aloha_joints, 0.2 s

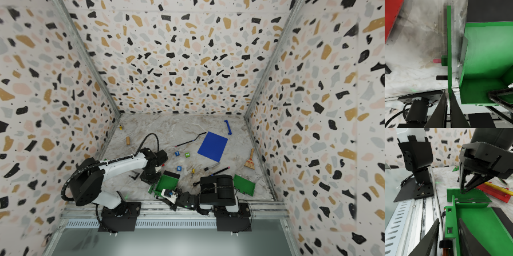R joints 87 110 17 77 11 3, 57 82 47, 25 93 -28, 97 -26 1, 34. L joints -46 87 53 -68 7 -28, 120 153 55, -24 6 -97, -28 -96 1, 7. Camera -133 -52 872, 64 -3 -76, 0 -100 4
[-0.800, 1.524, 0.918, -1.181, 0.126, -0.483, 0.07, 1.513, 1.925, 0.300, 1.348, 0.194, 0.053, 0.37]

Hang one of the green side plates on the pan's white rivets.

[-0.800, 1.524, 0.918, -1.181, 0.126, -0.483, 0.00, 1.507, 1.939, 0.306, 1.370, 0.198, 0.060, 0.36]
